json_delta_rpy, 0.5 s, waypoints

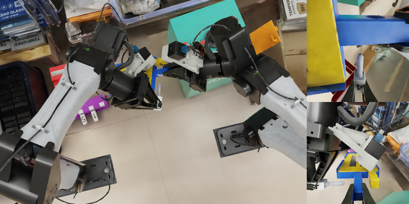R 193 -48 344, 24 82 -52, 94 -33 -8, 14. L 122 0 330, -48 -65 -59, -11 -62 78, 13. Camera -8 36 1157, 16 -4 -99, -23 -97 0

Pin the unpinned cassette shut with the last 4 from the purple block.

{"right": {"position": {"x": -0.1, "y": 0.0, "z": -0.1}, "rotation": {"roll": 0.0, "pitch": -0.1, "yaw": 0.0}, "grip": 0.00}, "left": {"position": {"x": 13.3, "y": -3.2, "z": 7.5}, "rotation": {"roll": -0.8, "pitch": -1.9, "yaw": 0.0}, "grip": 0.00}}
